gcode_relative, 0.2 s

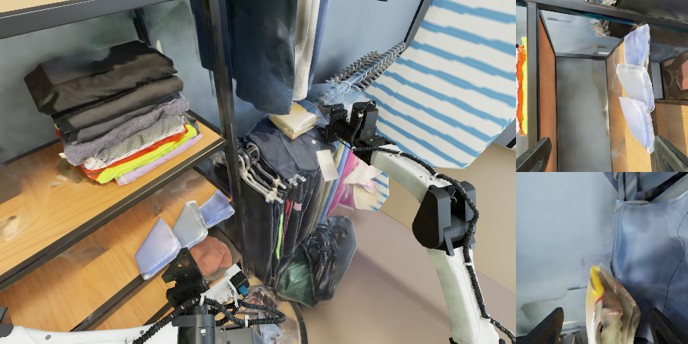R 690 -186 223, 88 42 -22, -20 -11 -97, 80. L 190 194 192, 94 21 -29, -25 -18 -95, 94. Camera -4 51 727, 66 -1 -75, -2 -100 0

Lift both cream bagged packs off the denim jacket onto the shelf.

T1 G91 G1 X-1.5 Y5.7 Z0.0 A0.0 B0.0 C0.6 S80.2
T2 G91 G1 X0.0 Y0.0 Z0.0 A0.0 B0.0 C0.0 S93.9
